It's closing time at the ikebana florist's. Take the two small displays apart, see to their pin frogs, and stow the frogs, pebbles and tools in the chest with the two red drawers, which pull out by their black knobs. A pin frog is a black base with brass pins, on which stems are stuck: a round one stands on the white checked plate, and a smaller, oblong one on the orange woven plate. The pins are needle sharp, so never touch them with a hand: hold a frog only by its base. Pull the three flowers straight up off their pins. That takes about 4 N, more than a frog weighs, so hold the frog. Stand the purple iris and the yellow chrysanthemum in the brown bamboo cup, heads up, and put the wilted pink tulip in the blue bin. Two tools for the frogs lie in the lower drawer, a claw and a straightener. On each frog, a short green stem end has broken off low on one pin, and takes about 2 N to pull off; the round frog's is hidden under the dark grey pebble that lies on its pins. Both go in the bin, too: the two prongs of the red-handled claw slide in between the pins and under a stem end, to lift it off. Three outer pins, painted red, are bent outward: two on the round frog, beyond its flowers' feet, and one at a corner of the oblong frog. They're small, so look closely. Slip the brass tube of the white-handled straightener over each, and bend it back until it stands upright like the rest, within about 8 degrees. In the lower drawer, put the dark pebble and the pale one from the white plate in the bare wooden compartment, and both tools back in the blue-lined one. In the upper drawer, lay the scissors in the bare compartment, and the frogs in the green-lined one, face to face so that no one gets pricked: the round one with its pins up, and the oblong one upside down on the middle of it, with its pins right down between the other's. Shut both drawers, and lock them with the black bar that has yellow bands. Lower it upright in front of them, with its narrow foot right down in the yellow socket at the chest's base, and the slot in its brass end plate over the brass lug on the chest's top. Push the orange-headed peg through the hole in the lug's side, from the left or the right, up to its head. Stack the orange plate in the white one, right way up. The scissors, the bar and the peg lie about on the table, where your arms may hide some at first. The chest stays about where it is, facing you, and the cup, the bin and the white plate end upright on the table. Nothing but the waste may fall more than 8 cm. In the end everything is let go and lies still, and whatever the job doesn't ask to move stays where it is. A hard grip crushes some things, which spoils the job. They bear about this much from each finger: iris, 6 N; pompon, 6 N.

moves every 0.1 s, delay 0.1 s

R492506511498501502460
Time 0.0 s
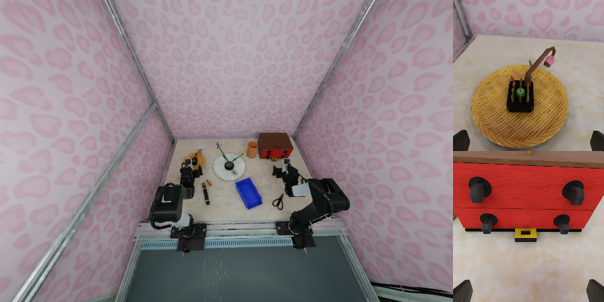C550 R600702381506535593600495495094 L439696378491532594599495511094

R484512521496502503460
R476515531496501504460
R475514534496501504475
R478512533497501504485
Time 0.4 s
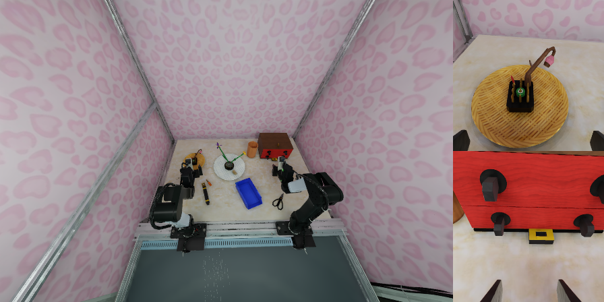C550 R593706387503540592600497498039 L439696378491532594599495511094

R479510532497501503500
R481509530498500503500
R484508525
R492507521
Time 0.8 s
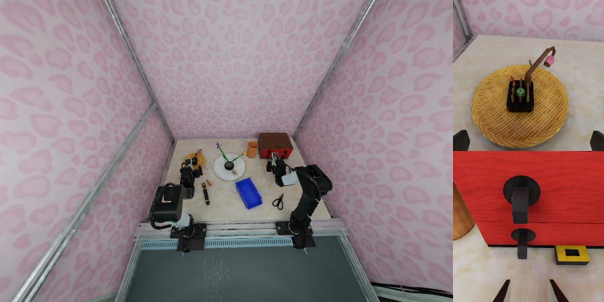C550 R585709397500542591600499500030 L439696378491532594599495511094

R497506519
R501505518
R502504516
R502503511
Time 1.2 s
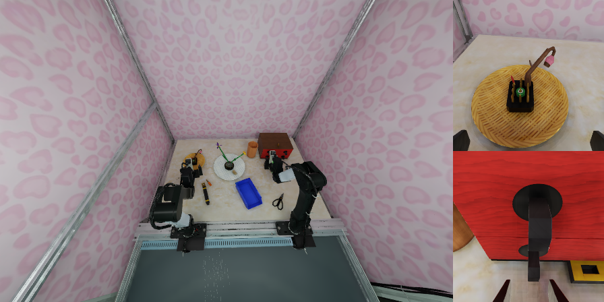C550 R583711403499543590600500501030 L439696378491532594599495511094

R502502509
R502502510
R502502511
R503503512
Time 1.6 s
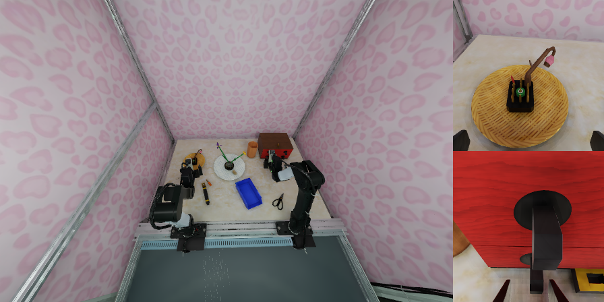C550 R583712406499543590600500501030 L439696378491532594599495511094

R504503510
R504502508
R504501505
R503500504
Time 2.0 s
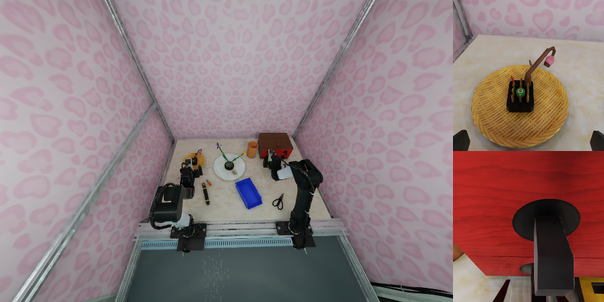C550 R583713408500543590600500501030 L439696378491532594599495511094

R503500503
R503500504
R503500503
R502501502501501501476
R501501500501501500476
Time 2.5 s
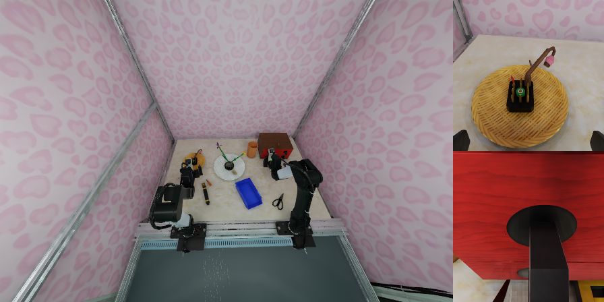C550 R583713409500543590600500500024 L439696378491532594599495511094

R500500500501500500489
R498499500
R497499500
R498499500
R498499500
R498499500
R498499500
R498499500
R498499500
R498499500
hold
R498499500
R497497496502499501490
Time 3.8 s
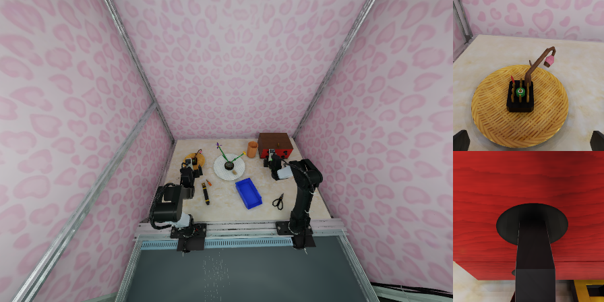C550 R584713409501543590600500499010 L439696378491532594599495511094

R496494491504500501490
R496494476504500501490
R496494462504500501490
R497494467
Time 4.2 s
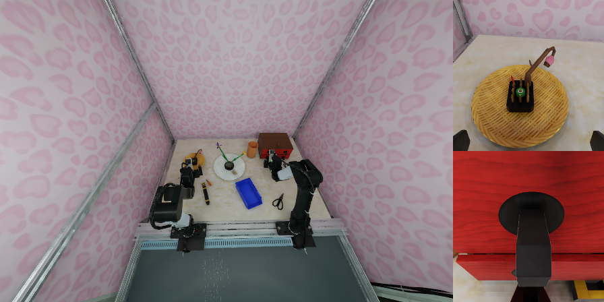C550 R584713405501542591600500499010 L439696378491532594599495511094

R497494466
R498495464
R498495468
R498495465
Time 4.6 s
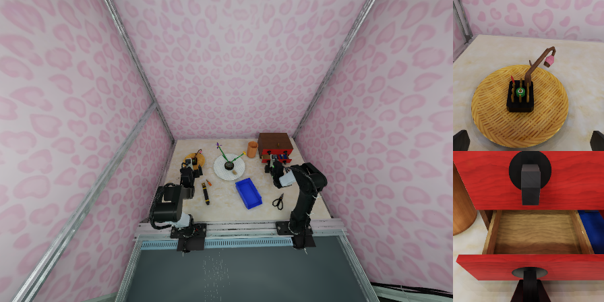C550 R584713395501541591600500499010 L439696378491532594599495511094

R498496462501501501490
R499496467
R499497467
R499497469
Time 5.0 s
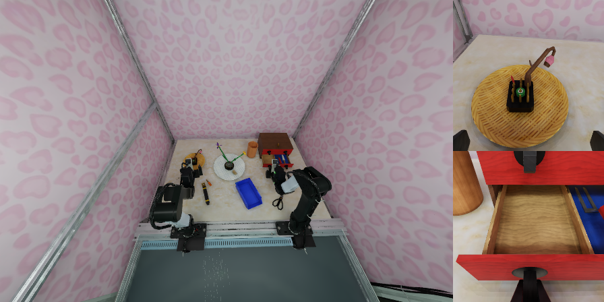C550 R584713385501541591600500499010 L439696378491532594599495511094

R499498466500501500490
R499498475
R499499479
R498499481
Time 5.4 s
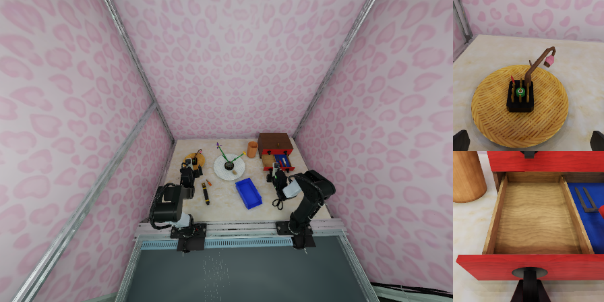C550 R584713377501542591600500499010 L439696378491532594599495511094

R498499479500500500490
R498499481
R498500483
R498500484
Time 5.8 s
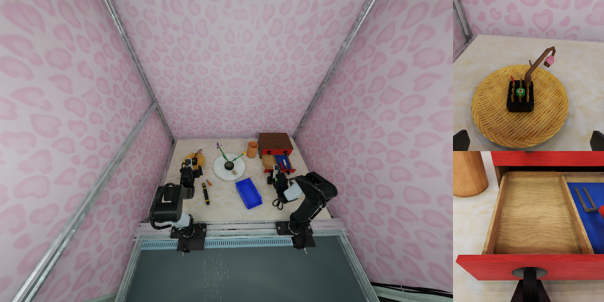C550 R584713373501542591600500499010 L439696378491532594599495511094

R498500484
R497501483499499500490
R497500485
R497501488
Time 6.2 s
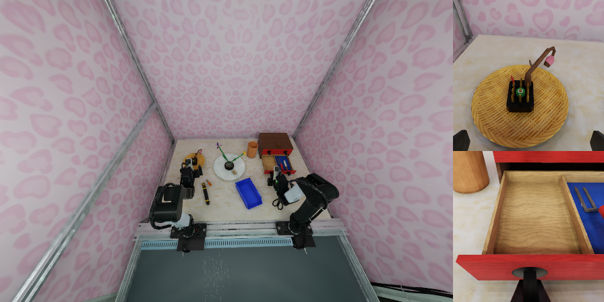C550 R584713370501542591600500499010 L439696378491532594599495511094

R498500491
R497501492
R498500492
R497500493
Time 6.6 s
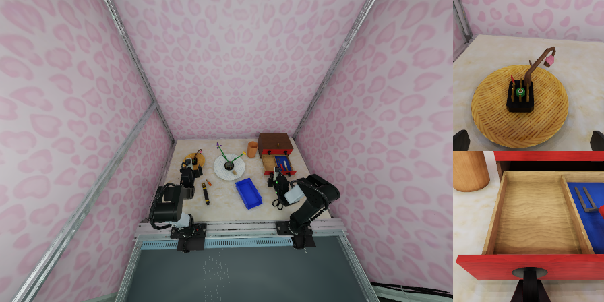C550 R584713369501542591600500499010 L439696378491532594599495511094

R498500494
R498500497
R498500499
R498500500
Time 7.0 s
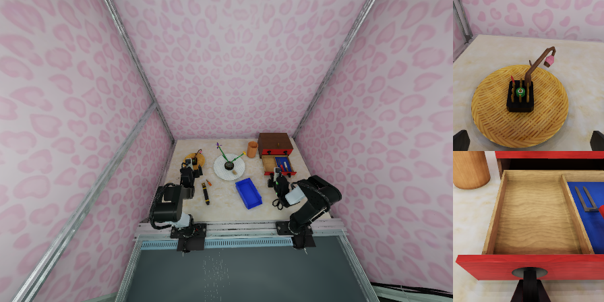C550 R584713368501542591600500499010 L439696378491532594599495511094

R498500500
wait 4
R499500500500499500520
R499500500500500500520
R500500500500500500517
R503500501
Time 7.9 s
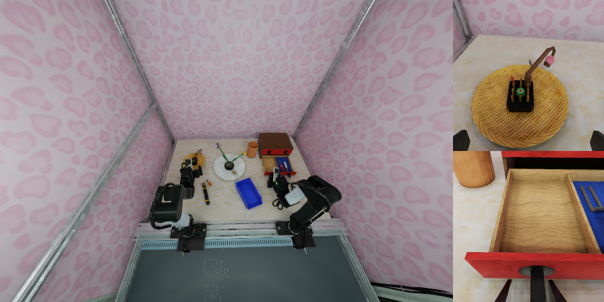C550 R582713367499543590600500501028 L439696378491532594599495511094

R506503493494502499500
R507505486487502498500
R504496484485501497500
R501491485484500497500
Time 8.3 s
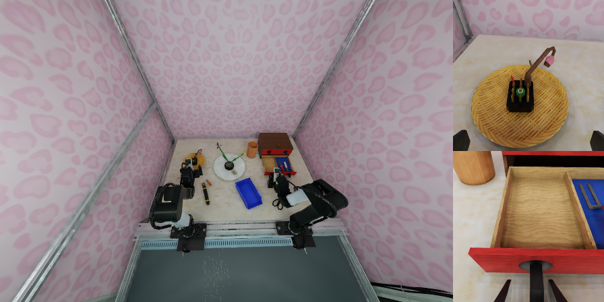C550 R583711366499546589600500501029 L439696378491532594599495511094

R492490492484496496500
R484491497484492496500
R471491504485488495518
R461486509487485495518
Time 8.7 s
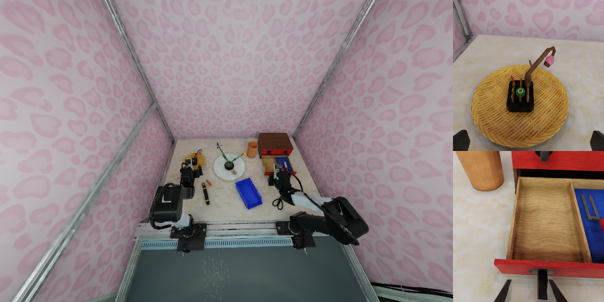C550 R579703365496553585600500505033 L439696378491532594599495511094

R455487511489483496510
R456493510489483496500
R458501508489484495500
R472504504491488495500
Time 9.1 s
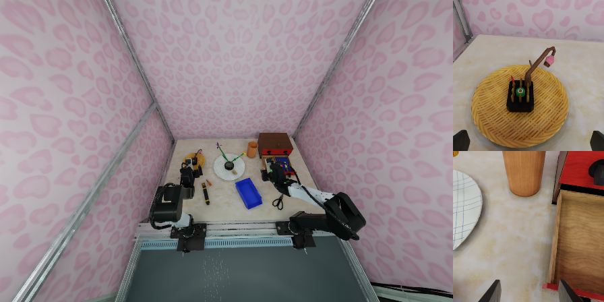C550 R565697370483560579598499521047 L439696378491532594599495511094

R470502504493488496500
R467501505493487496500
R458500507493485496500
R454500507494485497500
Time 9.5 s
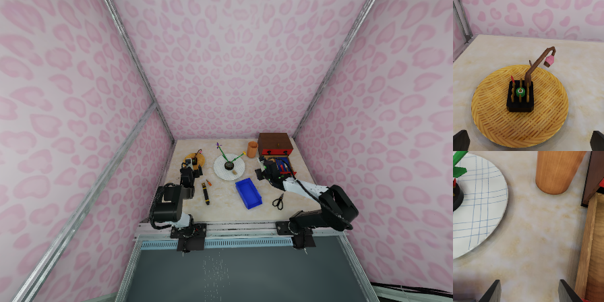C550 R555698371476566571594498534047 L439696378491532594599495511094

R454503505494485497500
R454505504494484497500
R469504503495488497500
R469506502496489497500
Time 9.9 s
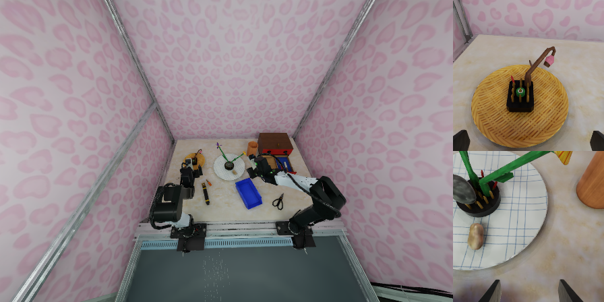C550 R540698372467570563588499547047 L439696378491532594599495511094

R468509502496489497500
R463512502496488498500
R470510502497490498500
R477510501498492498500
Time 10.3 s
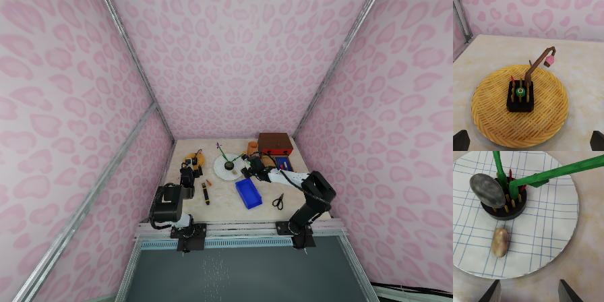C550 R530701373462573557583500556047 L439696378491532594599495511094

R481510501498494498500
R482511501498494498500
R484511501498495498500
R487509502499496499500
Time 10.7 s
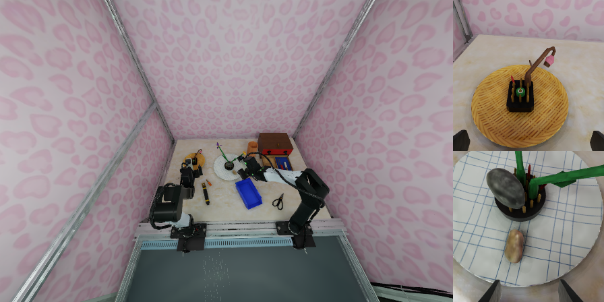C550 R525704372460575553579500561047 L439696378491532594599495511094

R488507502500496499500
R488506503500496499500
R487505504500496500500
R487504505500496500500
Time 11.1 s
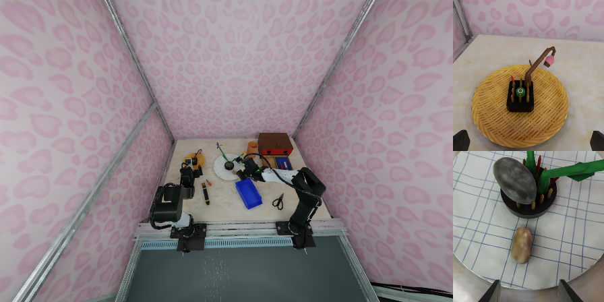C550 R523707371460577550578500563047 L439696378491532594599495511094

R489502504501497500500
R491501504
R493499504
R494499505
